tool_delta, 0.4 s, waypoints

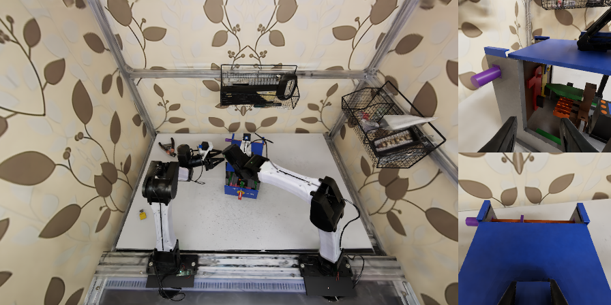R 71 680 544, 15 51 85, 99 -1 -17, 26. L -48 745 583, 95 4 30, 30 1 -96, 45. Camera 889, -1 78 63, 100 1 0

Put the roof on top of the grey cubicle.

R503501505500500500474 L500500500500500500499
